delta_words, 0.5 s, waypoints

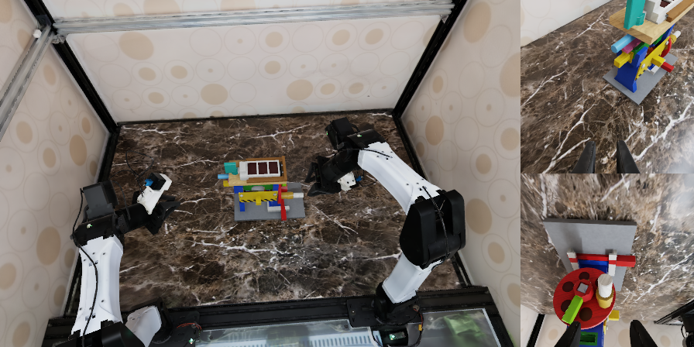R 148 781 456, -48 88 2, 6 5 -100, 39. L -233 726 376, 59 53 61, 72 0 -69, 19. Camera 927, 0 84 54, 100 0 0

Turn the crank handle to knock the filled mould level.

done
